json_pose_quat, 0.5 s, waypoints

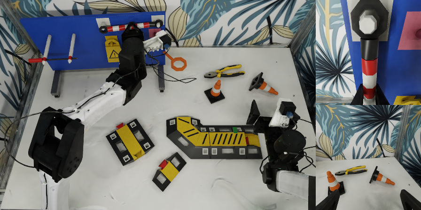R 366 -343 160, 99 -7 -8, -8 -100 -2, 91. L 587 98 286, 99 13 -1, -1 0 -100, 16. Camera -10 -2 861, 48 2 -88, 1 -100 -2
{"right": {"position": [0.366, -0.343, 0.160], "rotation": [0.017, 0.735, -0.036, 0.676], "gripper": 0.091}, "left": {"position": [0.587, 0.098, 0.286], "rotation": [0.530, -0.532, 0.468, -0.465], "gripper": 0.016}}

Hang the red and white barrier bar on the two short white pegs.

{"left": {"position": [0.595, 0.096, 0.287], "rotation": [0.508, -0.510, 0.493, -0.489], "gripper": 0.000}}
